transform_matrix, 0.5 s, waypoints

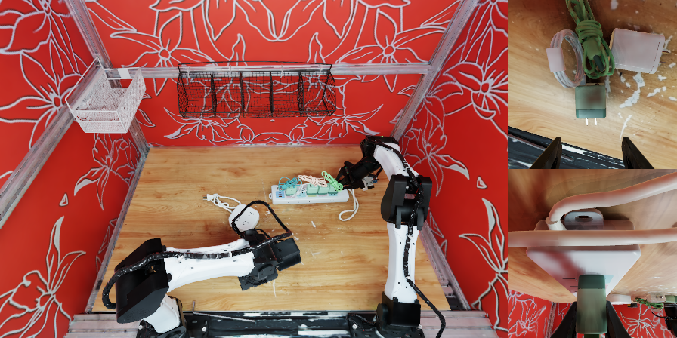R 469 -256 68, -1 56 -83, -100 -3 -1, 26. L 127 69 84, 19 8 -98, 34 -94 -1, 56. Camera -134 63 880, 65 1 -76, -1 -100 -1
right matrix: 0.024 -1.000 -0.010 0.469 -0.828 -0.026 0.560 -0.256 -0.560 -0.005 -0.829 0.068; gripper: 0.026
left matrix: 0.921 0.341 0.190 0.127 0.332 -0.940 0.076 0.069 0.204 -0.007 -0.979 0.084; gripper: 0.056

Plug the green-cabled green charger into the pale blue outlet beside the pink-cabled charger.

right matrix: 0.033 -0.999 -0.008 0.469 -0.832 -0.032 0.553 -0.256 -0.553 -0.011 -0.833 0.068; gripper: 0.065
left matrix: 0.921 0.340 0.190 0.127 0.332 -0.940 0.077 0.069 0.205 -0.008 -0.979 0.079; gripper: 0.057
